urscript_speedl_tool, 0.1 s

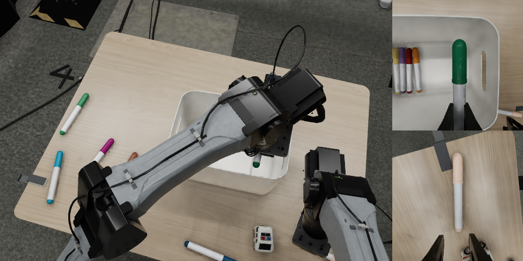R 245 735 128, 19 98 -10, -48 0 -88, 31. L 131 625 297, 17 94 29, 96 -10 -26, 13. Camera 807, 0 89 46, 100 0 0

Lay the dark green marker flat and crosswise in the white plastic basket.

speedl(in_tool([-0.004, 0.007, 0.122, 0.00, 0.00, 0.00]), a=5) # right
rq_move(145) # right
speedl(in_tool([-0.039, 0.011, 0.208, 0.00, -0.08, -0.02]), a=5) # left
rq_move(255) # left
